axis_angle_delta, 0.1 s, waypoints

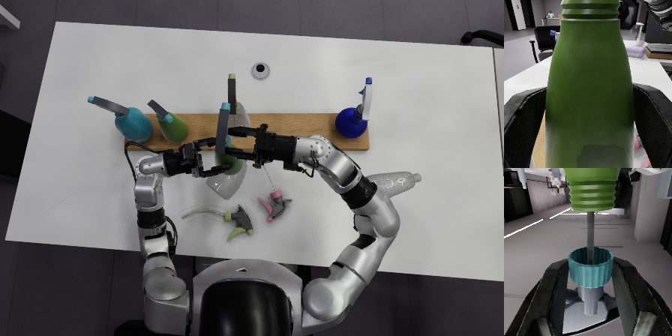R 305 45 303, 13 99 -6, -99 13 2, 27. L 304 47 210, 21 -98 1, -98 -21 2, 52. Camera 140 -20 859, 20 2 -98, 1 -100 -2

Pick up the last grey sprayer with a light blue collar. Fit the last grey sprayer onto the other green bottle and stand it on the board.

right position: -0.3 0.0 -1.5; rotation: -0.15 -0.15 0.98 2.6; gripper: 0.0
left position: -0.3 -0.1 0.3; rotation: -0.44 0.08 -0.90 1.4; gripper: 1.1
